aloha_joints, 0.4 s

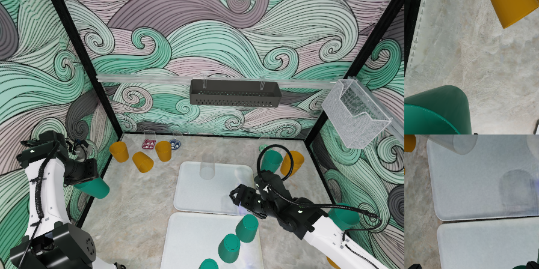R joints 37 70 61 -40 -5 56, 262 -89 201, 48 45 -75, -14 -81 -58, 78. L joints 32 93 99 -79 16 14, 311 446 235, 37 -9 -92, 24 -95 19, 6. Camera -46 39 852, 69 3 -72, 5 -100 1
[0.562, 1.624, 1.722, -1.385, 0.271, 0.239, 0.07, 0.639, 1.229, 1.065, -0.699, -0.090, 0.977, 0.84]

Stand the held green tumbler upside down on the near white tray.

[0.570, 1.561, 1.762, -1.498, 0.520, 0.169, 0.00, 0.568, 1.206, 0.980, -0.406, -0.317, 1.059, 0.86]
